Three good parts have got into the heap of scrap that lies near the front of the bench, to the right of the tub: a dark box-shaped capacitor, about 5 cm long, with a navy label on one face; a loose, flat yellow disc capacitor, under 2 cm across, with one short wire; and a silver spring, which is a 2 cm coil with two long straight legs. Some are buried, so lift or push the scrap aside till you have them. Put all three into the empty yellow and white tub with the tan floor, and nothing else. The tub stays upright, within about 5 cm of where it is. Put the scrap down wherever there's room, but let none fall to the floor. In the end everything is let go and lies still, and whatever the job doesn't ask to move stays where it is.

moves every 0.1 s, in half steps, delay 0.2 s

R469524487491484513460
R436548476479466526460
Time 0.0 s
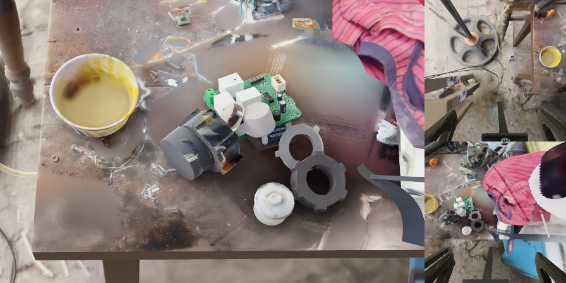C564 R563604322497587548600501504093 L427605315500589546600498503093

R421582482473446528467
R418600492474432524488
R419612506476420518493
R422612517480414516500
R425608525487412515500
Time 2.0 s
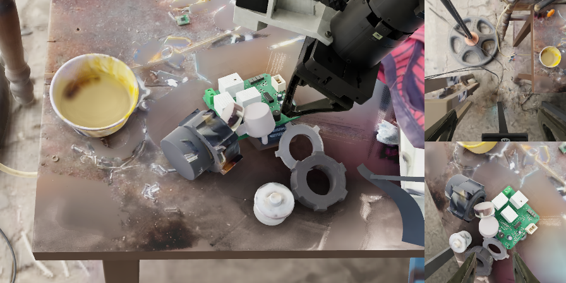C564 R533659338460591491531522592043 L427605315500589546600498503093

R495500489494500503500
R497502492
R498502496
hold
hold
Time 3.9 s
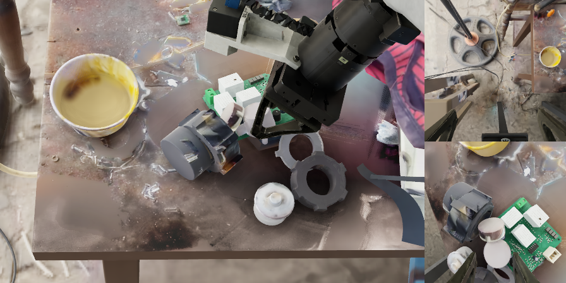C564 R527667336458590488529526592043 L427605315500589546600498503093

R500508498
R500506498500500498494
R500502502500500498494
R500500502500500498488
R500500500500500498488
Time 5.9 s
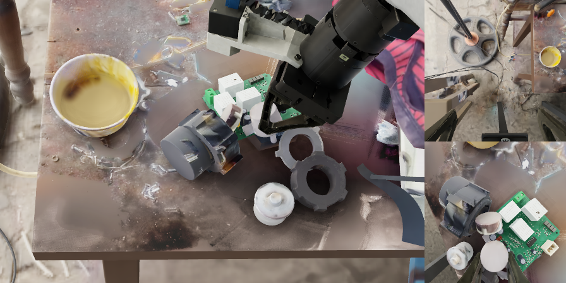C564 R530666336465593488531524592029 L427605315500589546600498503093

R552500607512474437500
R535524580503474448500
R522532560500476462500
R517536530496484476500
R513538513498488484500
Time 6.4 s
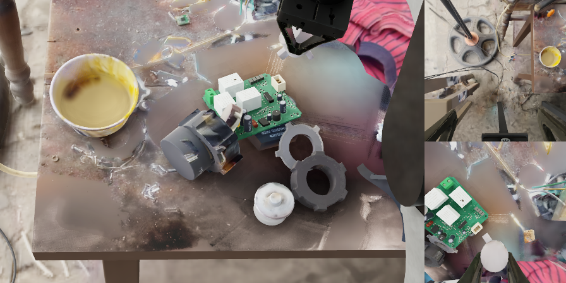C564 R537664359497600498523503597029 L427605315500589546600498503093

R510530503499492490500
R506526503501494494500
R502526502500494496500
R500526504
R500522504
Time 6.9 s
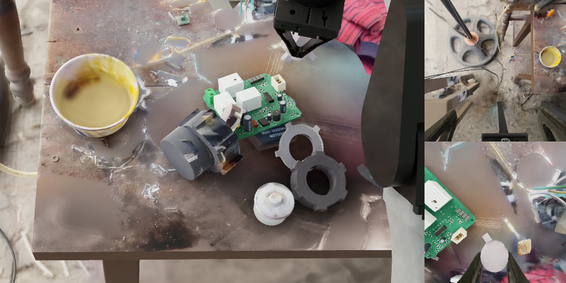C564 R539670361505600496519503598029 L427605315500589546600498503093

R500516502
R500512500
R502508500
R500508500500496496514
R500506498498496496513
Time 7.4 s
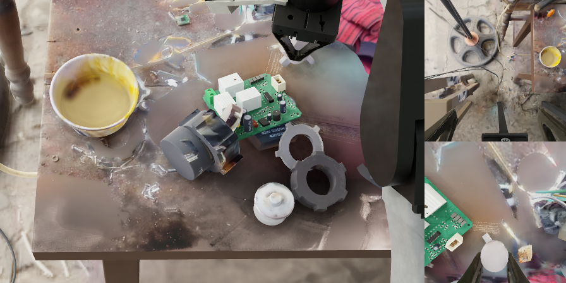C564 R539672361505600497519502598029 L427605315500589546600498503093

R500506498498498498509
R500504498
hold
hold
hold
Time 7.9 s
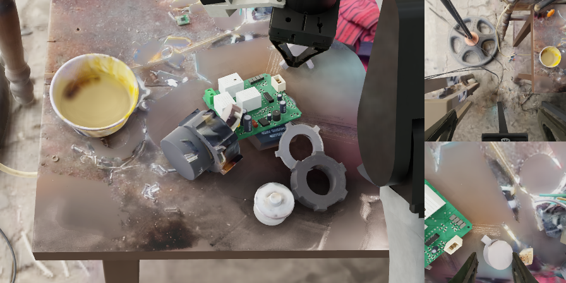C564 R539673361506600497517502598041 L427605315500589546600498503093

hold
R500478496
R501456494498500500500
R494420477492512503500
R487390465487524505500
R476412452485554507500
R467444441481576508500
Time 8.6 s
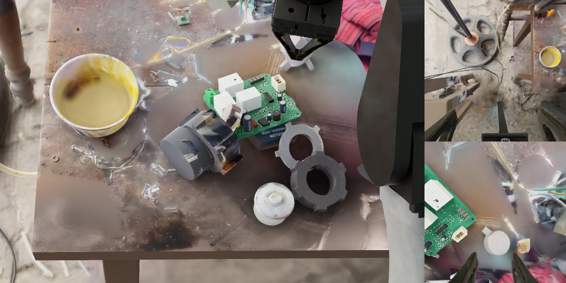C564 R539667361506600496519503598041 L427605315500589546600498503093

R462478434481594510500
R457482444485602511500
R459480450491608511494
R455466462499610510494
R455456468503612510488
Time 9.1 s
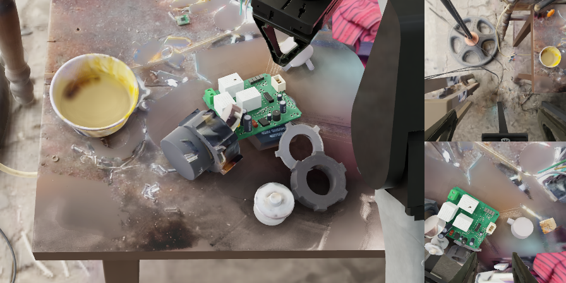C564 R534663353501599484559513580040 L427605315500589546600498503093

R452456477507612511489
R454462478505612513493
R456468478503612512500
R460468476501606508500
R464468476501600506500
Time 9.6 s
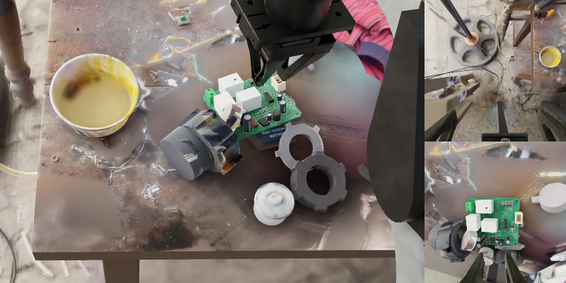C564 R528662344489598482595515529026 L427605315500589546600498503093

R471468483504580504500
R479468488504564504500
R484470500506542505500
R487472507508526505500
R489474507510516505500
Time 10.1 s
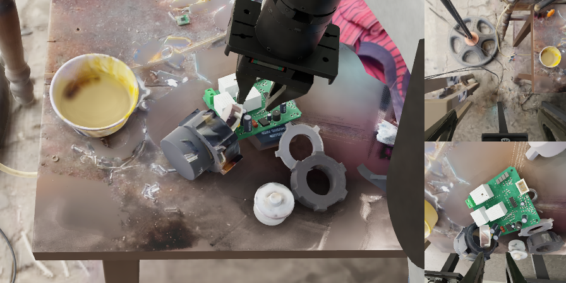C564 R525661338483597485597514480026 L427605315500589546600498503093

R491474505510510505500
R491472505510506505500
R491470505510504505500
R491474505510504505500
R494482503508502505500
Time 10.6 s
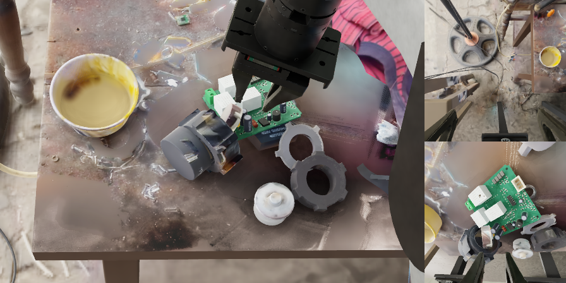C564 R524660338482597486595514473026 L427605315500589546600498503093

R498494502
hold
R502506500
R502506500
R502506500
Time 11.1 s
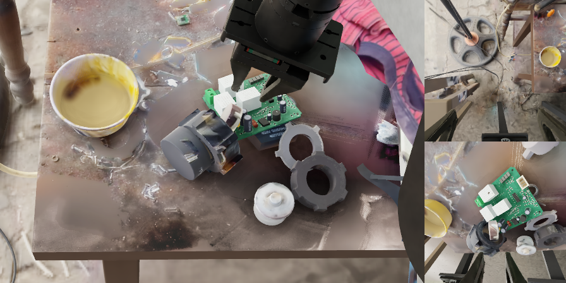C564 R523657338479597491594517472026 L427605315500589546600498503093

R502504500
R502504500
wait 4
R507510487487498485500
R512516475478498474500
R501532486482498474500
R486542501490500481500
R487540505495502487500
R493534507501502492500
R497526508503502494500
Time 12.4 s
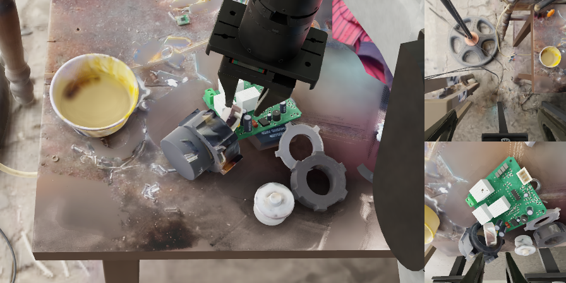C564 R522662336488598482596507473026 L427605315500589546600498503093

R500526502
R500520500
R502516500
R502512500
R502510500
